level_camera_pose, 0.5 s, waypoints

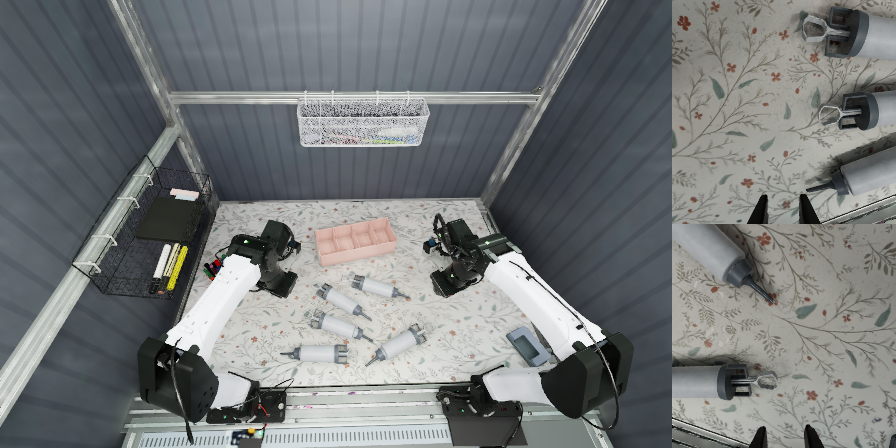R 285 723 378, -9 98 17, 90 1 44, 23. L -148 722 376, 8 98 18, 91 0 -42, 18. Camera 900, 0 77 64, 100 0 0
R571681344491598517590501544023 L463681344508598518591500458018

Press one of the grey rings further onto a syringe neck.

R557688338486598515577501563022 L467697345502600505593500463002
